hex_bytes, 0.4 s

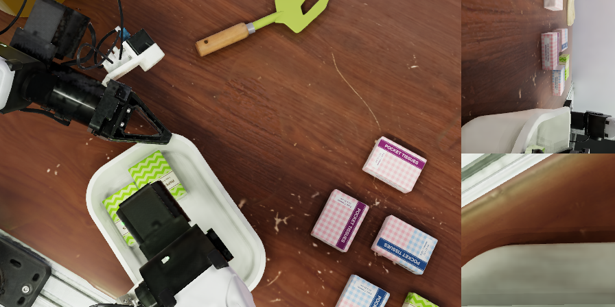R -58 741 -15, -11 99 -8, -54 1 84, 41. L -89 685 170, 88 32 -35, 27 -94 -19, 4. Camera 760, 0 98 21, 100 0 0

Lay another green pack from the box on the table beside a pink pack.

8697C94CE80F7FF7FDB45800800800800800800F56
